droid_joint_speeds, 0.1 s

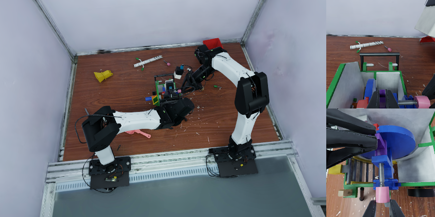R joints 18 106 89 -70 -45 -67, 299 -85 156, -19 68 -71, 97 2 -25, 14. L joints -69 98 61 -5 -66 -40, 282 -9 182, 96 4 -28, 4 -100 0, 6. Camera -199 45 936, 46 -2 -89, -9 -100 -2

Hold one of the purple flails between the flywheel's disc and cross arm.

[0.00, 0.00, 0.00, 0.00, 0.00, 0.00, 0.88, 0.00, -0.01, -0.01, 0.03, 0.00, 0.00, 0.76]
